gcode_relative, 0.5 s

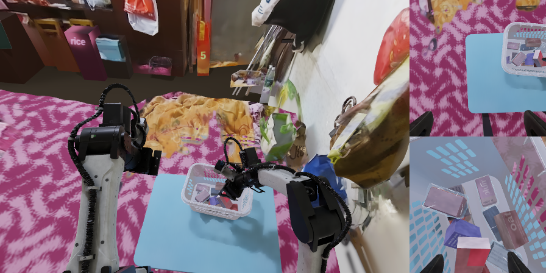R 385 0 129, 13 55 -82, 92 -38 -11, 65. L 277 269 403, 44 -2 -90, -3 -100 1, 94. Camera -81 64 934, 68 4 -73, 10 -99 3

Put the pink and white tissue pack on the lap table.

T1 G91 G1 X-10.2 Y-3.4 Z-37.6 A-1.6 B5.0 C-0.3 S64.5
